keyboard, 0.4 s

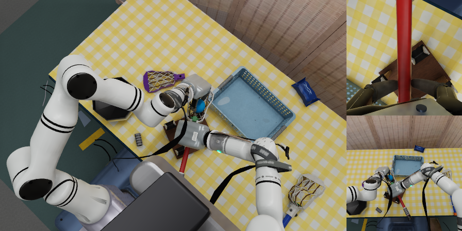R 56 939 126, 11 98 -14, -96 14 25, 17, tips -10 80 127, -9 122 133, -15 89 80, -33 88 75, -52 93 72. L 89 927 259, 3 90 -44, 56 35 75, 40, tips -7 70 130, -5 133 138, 5 90 80, 22 91 75, 41 97 72. Camera 1110, 0 97 23, 100 0 0

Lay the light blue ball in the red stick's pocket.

R> x17 L> a1 f1 w1 x40
